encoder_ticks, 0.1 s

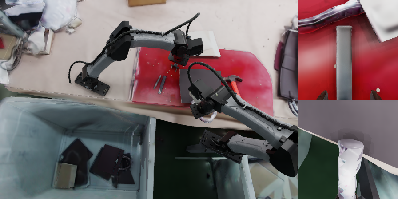R joints 65 74 48 -62 0 19, 85 -198 52, 2 4 -100, 72 -69 -2, 11. L joints -56 134 117 -61 -18 -56, 325 0 35, 35 2 -94, 3 -100 -1, 46. Camera -188 -77 826, 28 15 -95, 44 -90 -1
2793,2891,2597,1345,2045,2266,11,1416,3574,3374,1351,1849,1416,46

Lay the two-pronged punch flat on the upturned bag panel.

2793,2891,2594,1352,2045,2267,0,1426,3587,3351,1383,1866,1430,46
